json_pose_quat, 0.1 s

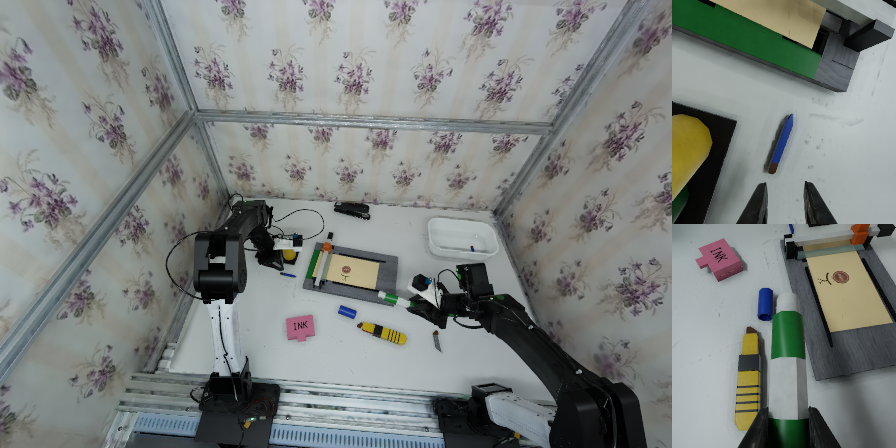R 238 -140 134, 24 72 -65, 95 -32 0, 24. L 383 271 62, -12 -36 -93, -96 -20 20, 25. Camera -127 58 889, 65 4 -76, 7 -100 1
{"right": {"position": [0.238, -0.140, 0.134], "rotation": [0.244, -0.737, -0.529, -0.341], "gripper": 0.024}, "left": {"position": [0.383, 0.271, 0.062], "rotation": [0.181, 0.773, -0.604, 0.065], "gripper": 0.025}}

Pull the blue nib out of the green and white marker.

{"right": {"position": [0.238, -0.141, 0.134], "gripper": 0.013}, "left": {"position": [0.381, 0.269, 0.065], "rotation": [0.156, 0.848, -0.506, 0.014]}}
